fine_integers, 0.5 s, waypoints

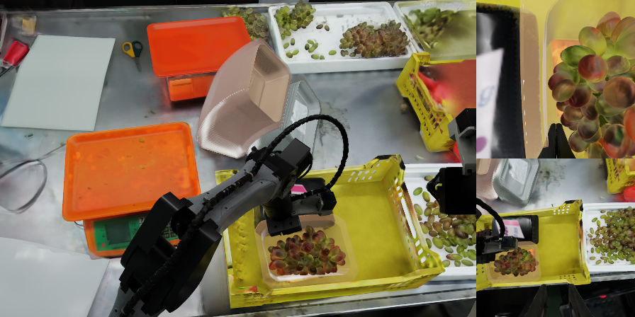R 279 -361 369, 53 1 -85, 0 -100 -1, 24. L 320 -165 99, -14 -34 -93, -98 -7 17, 2. Camera 7 -1 878, 54 -6 -84, -4 -100 5
27948,-36125,36915,-30114,43,-8568,2393,32022,-16455,9874,20598,-18677,1870,248

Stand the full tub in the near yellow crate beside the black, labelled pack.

27950,-36100,36916,-30109,41,-8568,2386,31704,-16502,7554,20699,-18627,1803,0
